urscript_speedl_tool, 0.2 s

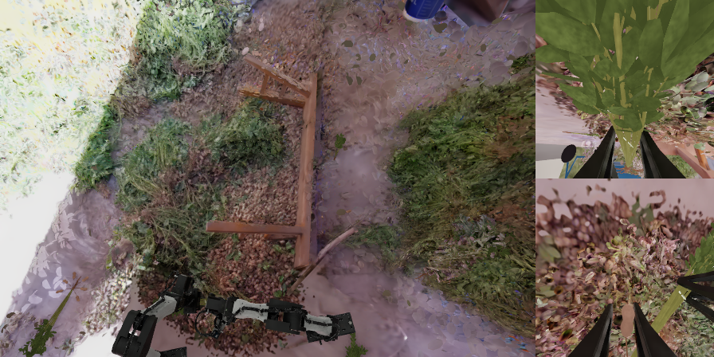R -197 1422 36, -27 96 -8, -89 -22 40, 27. L -307 1442 81, 42 91 0, -3 2 100, 31. Camera 1520, 0 89 45, 100 0 0

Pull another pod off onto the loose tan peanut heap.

speedl(in_tool([0.002, 0.002, 0.003, 0.00, 0.00, 0.00]), a=5) # right
rq_move(195) # right
speedl(in_tool([0.000, 0.000, 0.000, 0.00, 0.00, 0.00]), a=5) # left
rq_move(254) # left
